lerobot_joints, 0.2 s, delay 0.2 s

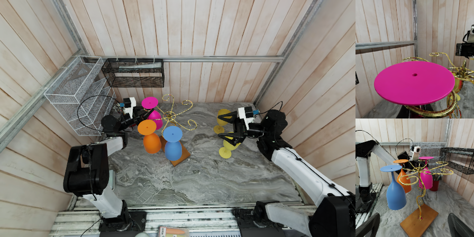R joints 4 73 47 23 -75 -1, 295 -125 328, 19 98 0, 98 -19 -2, 93. L joints 5 102 53 79 67 -26, 414 181 310, 41 -89 19, -90 -43 -3, 14. Camera -51 62 801, 63 -1 -77, -2 -100 0
{"right_j1.pos": 3.8, "right_j2.pos": 72.5, "right_j3.pos": 47.4, "right_j4.pos": 22.9, "right_j5.pos": -75.2, "right_j6.pos": -1.5, "right_grip.pos": 100, "left_j1.pos": 4.9, "left_j2.pos": 101.9, "left_j3.pos": 53.0, "left_j4.pos": 78.5, "left_j5.pos": 66.7, "left_j6.pos": -25.6, "left_grip.pos": 15}

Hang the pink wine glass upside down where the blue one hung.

{"right_j1.pos": 3.8, "right_j2.pos": 72.5, "right_j3.pos": 47.4, "right_j4.pos": 22.9, "right_j5.pos": -75.2, "right_j6.pos": -1.5, "right_grip.pos": 100, "left_j1.pos": 7.6, "left_j2.pos": 97.3, "left_j3.pos": 49.3, "left_j4.pos": 75.2, "left_j5.pos": 69.4, "left_j6.pos": -24.9, "left_grip.pos": 8}
